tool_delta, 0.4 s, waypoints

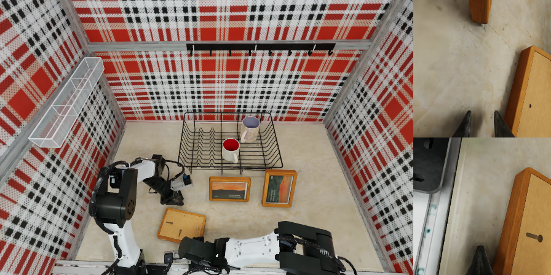R -100 872 178, -56 80 23, -8 -32 94, 0. L -130 864 372, 58 79 -19, 13 -32 -94, 27. Camera 887, -2 77 64, 100 2 0

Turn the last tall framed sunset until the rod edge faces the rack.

R493505495498503500500 L481512494499498502473
